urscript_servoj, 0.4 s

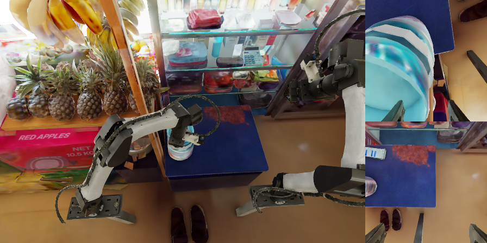R joints -13 77 99 -84 -6 -11, 276 -416 940, 49 -1 -87, 0 -100 1, 93. L joints -56 129 105 -67 -6 50, 257 24 663, 8 8 -99, -96 27 -6, 50. Camera -135 11 1463, 53 -2 -85, -6 -100 -1
servoj([-0.2214, 1.3414, 1.7301, -1.4596, -0.0996, -0.1996]) # right
rq_move(0) # right
servoj([-0.9751, 2.2537, 1.8297, -1.1631, -0.1087, 0.8662]) # left
rq_move(118) # left

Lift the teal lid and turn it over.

servoj([-0.9749, 2.2620, 1.7805, -1.1119, -0.1085, 0.8665]) # left
rq_move(119) # left
